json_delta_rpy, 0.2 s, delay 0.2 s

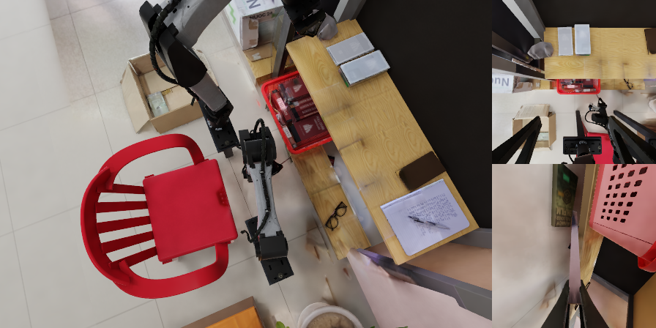R 195 28 196, 78 -5 -63, 63 9 77, 12. L 279 277 766, 47 -1 -88, 0 -100 1, 93. Camera -26 -98 1232, 8 19 -98, 93 -37 0

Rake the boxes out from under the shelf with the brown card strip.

{"right": {"position": {"x": 0.6, "y": 0.5, "z": 1.2}, "rotation": {"roll": 0.5, "pitch": -0.4, "yaw": 0.0}, "grip": 0.00}}
